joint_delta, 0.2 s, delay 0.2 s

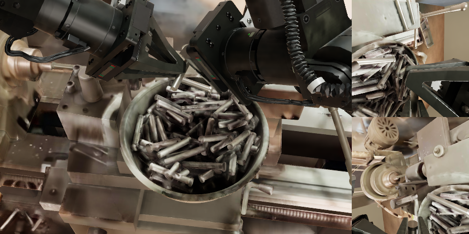R joints 39 76 75 -36 -4 72, 298 -52 289, 57 56 -60, -24 -59 -77, 10. L joints -36 98 101 -55 41 -38, 273 -29 296, -2 -80 -60, -20 -59 79, 7. Camera -65 -38 683, 56 1 -83, 0 -100 -2

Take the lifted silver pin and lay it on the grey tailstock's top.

R497497500503492499490 L502503502490506506513
